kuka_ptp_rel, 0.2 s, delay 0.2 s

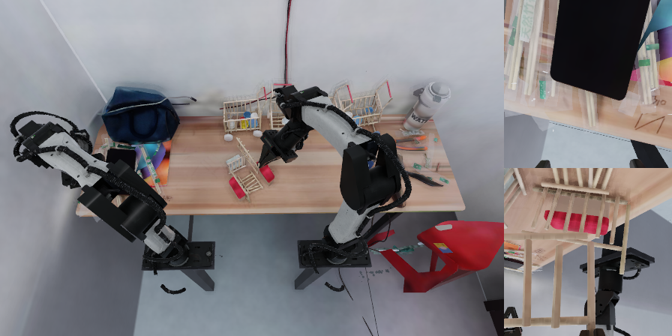R joints 22 96 77 -75 -42 73, 219 -17 155, -31 60 -74, -82 -57 -12, 3. L joints 54 84 73 -70 7 38, 183 444 149, 18 4 -98, 26 -97 1, 47. Camera -193 18 894, 48 -1 -88, -1 -100 0

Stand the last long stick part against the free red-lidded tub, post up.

R: PTP_REL {A1 -1.35, A2 -0.75, A3 -2.62, A4 0.53, A5 0.04, A6 -1.85}
R: GRIP(0.0)
L: GRIP(47.6)
